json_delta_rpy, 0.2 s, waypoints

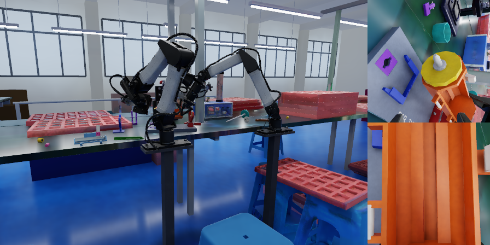R 331 90 105, 35 41 -84, 93 -27 25, 68. L 299 303 134, 71 -53 -47, 25 -42 87, 44. Camera -882 649 288, 89 -42 -18, -43 -90 0

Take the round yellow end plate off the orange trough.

{"right": {"position": {"x": -0.1, "y": -6.5, "z": -0.1}, "rotation": {"roll": 0.4, "pitch": -0.4, "yaw": 0.2}, "grip": 0.30}, "left": {"position": {"x": 0.0, "y": -0.1, "z": 0.2}, "grip": 0.47}}
